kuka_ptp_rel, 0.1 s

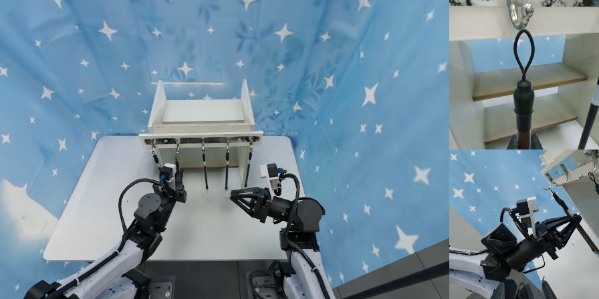R joints -2 38 17 43 -73 61, 181 -75 300, 31 95 11, 75 -17 -64, 27. L joints -28 56 17 38 -11 2, 316 99 229, 96 -28 -1, -28 -96 -3, 9. Camera -120 -27 849, 65 -4 -76, -5 -100 1

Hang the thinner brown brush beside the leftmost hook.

R: GRIP(28.3)
L: PTP_REL {A1 -0.03, A2 0.09, A3 0.13, A4 0.18, A5 -0.06, A6 -0.01}
L: GRIP(0.0)
